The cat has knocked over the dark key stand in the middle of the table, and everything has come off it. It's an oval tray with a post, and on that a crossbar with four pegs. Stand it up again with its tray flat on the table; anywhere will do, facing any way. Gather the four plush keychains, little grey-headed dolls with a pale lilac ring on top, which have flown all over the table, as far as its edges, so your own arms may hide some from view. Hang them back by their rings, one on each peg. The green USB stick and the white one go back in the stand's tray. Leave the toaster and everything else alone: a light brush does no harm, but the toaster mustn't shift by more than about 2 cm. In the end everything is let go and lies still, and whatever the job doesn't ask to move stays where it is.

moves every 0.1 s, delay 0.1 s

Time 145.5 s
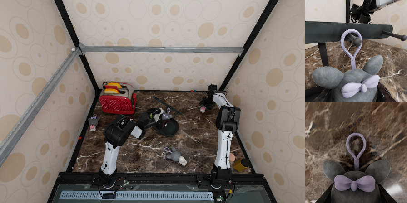C550 R613719427504594535584516448059 L528693382590508543544489411057

L501501505
L500499504
L500498504501498500490
L499498504
L499498504
L499498504
L500498504
L500498504
L500498504
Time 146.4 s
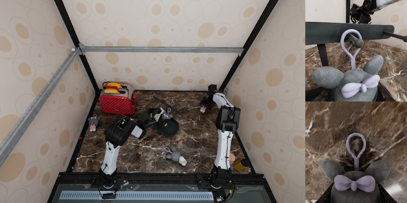C550 R613719427504594535584516448059 L529693383590508543544489411057

L499499503
L499500503
L499500503
L499500503
L499500503
L499500503
L499500503
L499500502
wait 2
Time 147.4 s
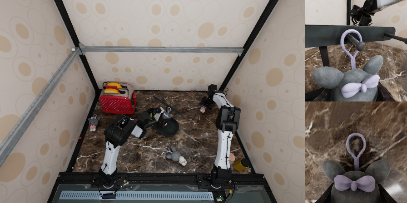C550 R613719427504594535584516448059 L529692384589508544545490411057

hold
hold
L500501500500500500517
L500501500500500500517
L500501500500500500512
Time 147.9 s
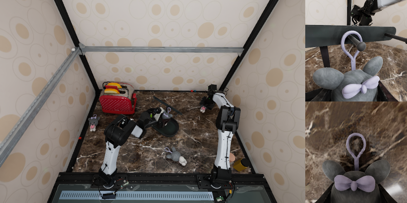C550 R613719427504594535584516448059 L529692384589507544545490411067

hold
hold
hold
hold
hold
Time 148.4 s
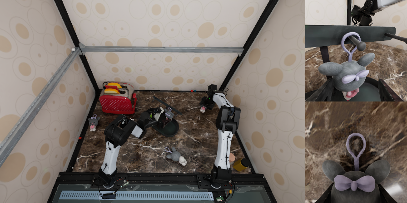C550 R613719427504594535584516448059 L529692384589507544545490411072

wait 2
R499488495 L488495493501500499500
R499477490 L475491485503501498500
R499478490 L477492484502501498500
R499483480 L470487484503500499516
R499495470496500500490 L468481484504500499516
R499502462494499500490 L459483490501496502508
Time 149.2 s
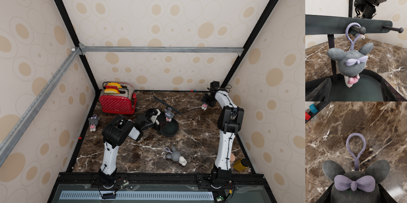C550 R613708425505592539584517449059 L522694381588508546547490412084

R500498465496499499490 L455487499498491504500
R501496473 L461493505495490505500
R500487476502497494490 L462501504492489507500
R499481475503495490490 L461509504489488509500
R499477472503493487490 L457511504488486509500
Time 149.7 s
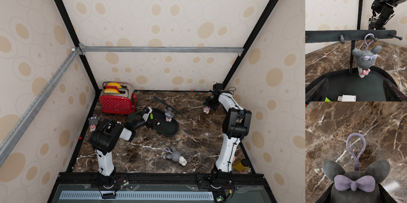C550 R612702413506592538584516448059 L507687382582511555556492418088

R496473474504493485490 L455511503487486509500
R490474476505492485490 L454513501487486509500
R486477475504492485490 L454514500486486510500
R490490483501494488490 L467515497488490508500
R490491483502496488490 L468512497489490507500
